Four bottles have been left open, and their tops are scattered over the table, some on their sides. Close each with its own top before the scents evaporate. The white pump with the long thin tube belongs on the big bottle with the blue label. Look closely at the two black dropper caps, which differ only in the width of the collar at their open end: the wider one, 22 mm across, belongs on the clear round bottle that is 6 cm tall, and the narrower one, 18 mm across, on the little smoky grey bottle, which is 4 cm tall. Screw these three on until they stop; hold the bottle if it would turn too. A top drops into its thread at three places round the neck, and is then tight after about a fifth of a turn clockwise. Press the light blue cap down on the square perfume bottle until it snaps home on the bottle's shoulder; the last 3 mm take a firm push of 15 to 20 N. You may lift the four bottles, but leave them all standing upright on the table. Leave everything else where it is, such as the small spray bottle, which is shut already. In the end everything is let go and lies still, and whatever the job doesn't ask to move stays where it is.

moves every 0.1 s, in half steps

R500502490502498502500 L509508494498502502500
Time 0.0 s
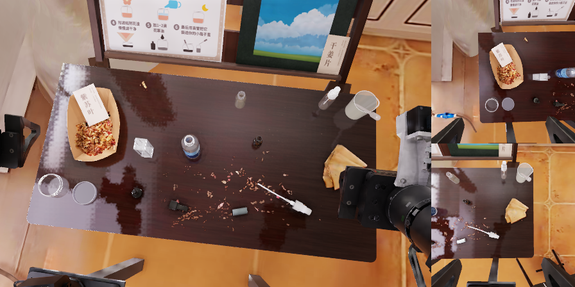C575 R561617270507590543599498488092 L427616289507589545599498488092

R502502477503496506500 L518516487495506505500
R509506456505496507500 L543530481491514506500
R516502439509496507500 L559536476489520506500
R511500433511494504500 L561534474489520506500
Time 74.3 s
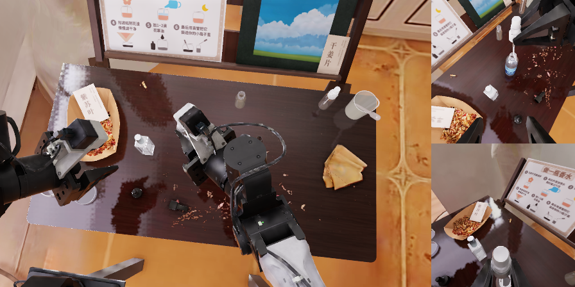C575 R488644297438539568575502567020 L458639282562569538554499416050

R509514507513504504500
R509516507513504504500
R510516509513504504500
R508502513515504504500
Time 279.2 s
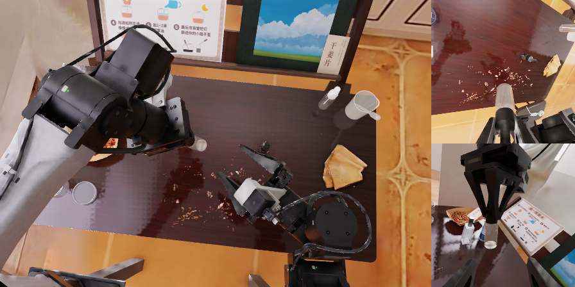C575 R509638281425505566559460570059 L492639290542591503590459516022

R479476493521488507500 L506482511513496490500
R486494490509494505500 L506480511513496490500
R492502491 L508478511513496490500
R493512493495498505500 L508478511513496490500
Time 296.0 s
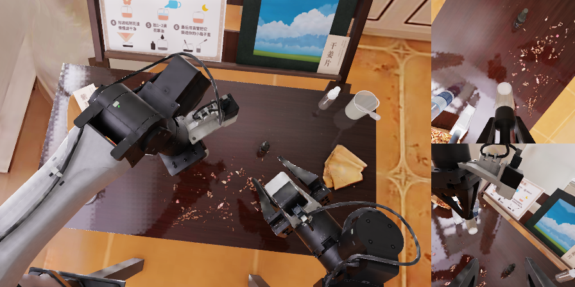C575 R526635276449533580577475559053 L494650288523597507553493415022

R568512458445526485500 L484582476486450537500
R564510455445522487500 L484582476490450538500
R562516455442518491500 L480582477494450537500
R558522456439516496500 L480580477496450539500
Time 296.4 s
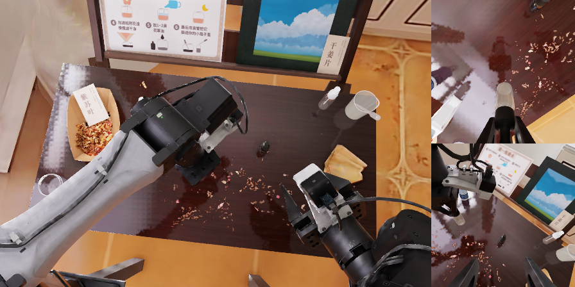C575 R538632272464553576584483552053 L495660284508600504569497428022

R553524455439512498500 L487578480495456533500
R545518452445508499500 L491576483494464527500
R525516457462502500500 L490558487495474519500
R510518464474498500500 L491546493498482512500
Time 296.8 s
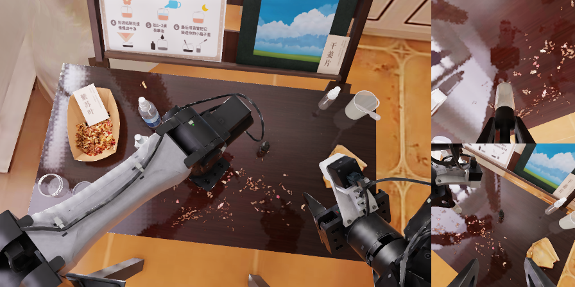C575 R546635269469571563588496547053 L496669281498600500579502439022

R503526471480496501500 L498540500499488506500
R503524481488496500500 L505542503499492504500
R502520488492496499500 L509544503499494504500
R496516490494494501500 L506538501498496502500
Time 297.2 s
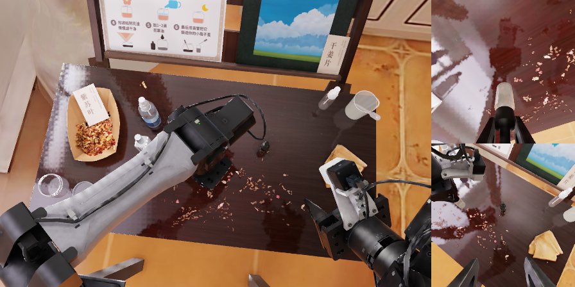C575 R547638267469574560588498547053 L497672282497600499580502441022

R492512491496494503500 L508532501
R489510492499494504500 L508528499
R485508494499492506500 L508532499498496500500
R485504496501492506500 L506530497
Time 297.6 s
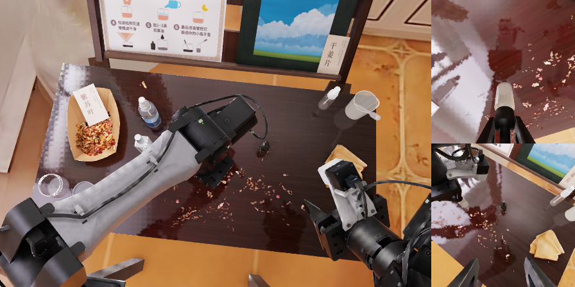C575 R547638267469574559588499548053 L498674283498600500580502441022

R487500496501494506500 L506520499
R487500496501494506500 L504514499500498498500
R487500496501492506500 L504514499
R487500496501492506500 L504514499
R487500496501494506500 L504514499
R485500496501492506500 L504514499
R487500496501494506500 L504514499
R487502496501494506500 L504514499
R487500496501494506500 L502514500
R487500496501492506500 L502514500
R487500496501492506500 L500514498
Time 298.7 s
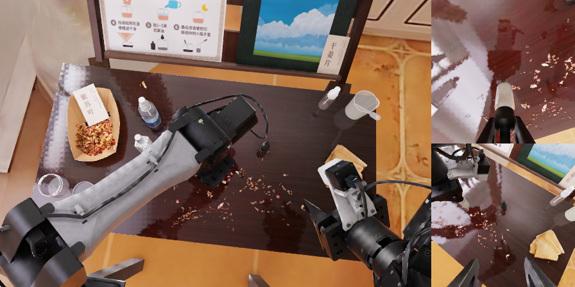C575 R547638267469574559588498548053 L499674283499600500581501441022

R487500496501492506500 L498514498
R487500496501494506500 L498514498
R487500496501494506500 L497514496
R487500496501494506500 L497514496
R487500496501492506500 L495514497498498502536
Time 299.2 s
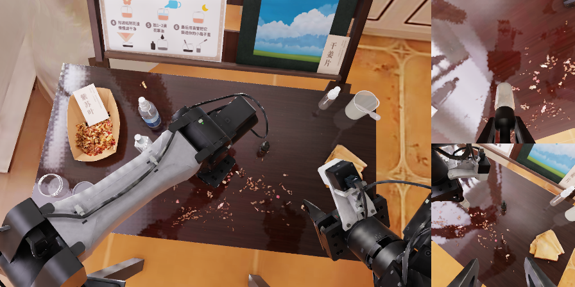C575 R547638267469574559588499548053 L499674284500600500581500441029

R487500496501492506500 L495514497498498502536
R487502496501494506500 L493514495497498505521
R489502496501494504500 L491510493
R489502496501494504500 L491508493497498505500
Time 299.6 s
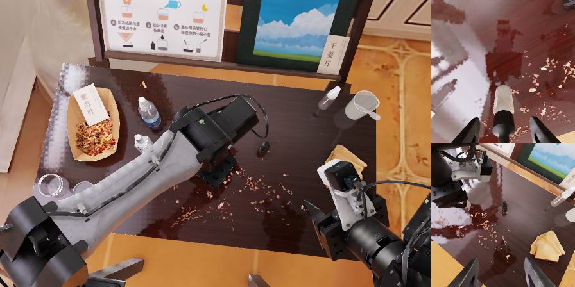C575 R546638267468574559588499548053 L500675284500600500581500441057

R489500496501494504500 L491506493
R489500496501494504500 L491488493
R489500496501494504500 L489472492
R489500496501494504500 L489442494
R489500496501494504500 L489412492
R489502496501496504500 L472392478
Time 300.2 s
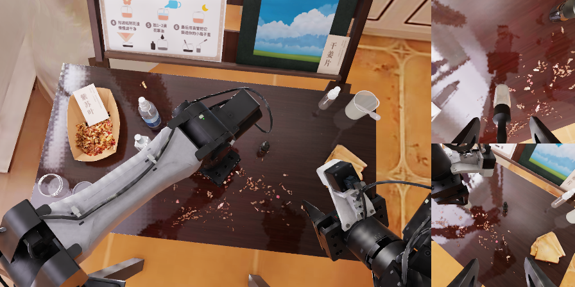C575 R546638267467573560587499549053 L502669286503600502581499441057

R491502495 L453388459495498507500
R493502497 L422390432493498509500
R495500497 L405382416497498507500
R495500497 L422406432
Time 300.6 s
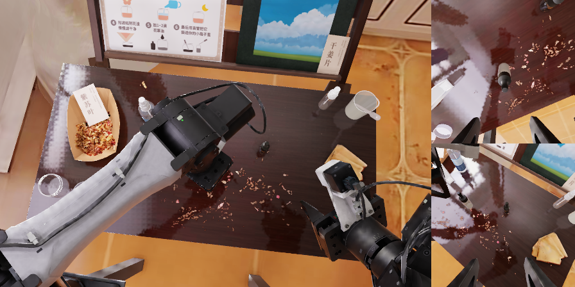C575 R545639266466573559587499550053 L496655280503600503581499441057

R495500497 L429442441495498509500
R497500496 L444478453492498511500
R497500496 L448496456490498514500
R497500496 L451488459492498511500
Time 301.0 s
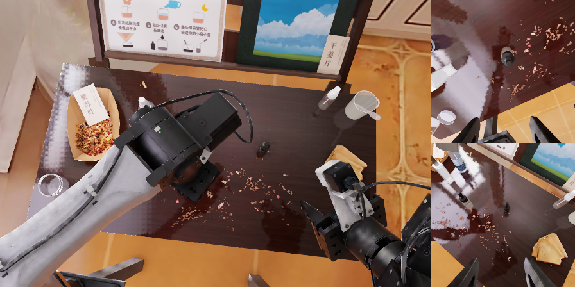C575 R545639266466573559587499550053 L491653276501600501581500441057

R497500496 L455476463495498507500
R497500496 L460472466497498507500
L465480471499498504500
L472488478
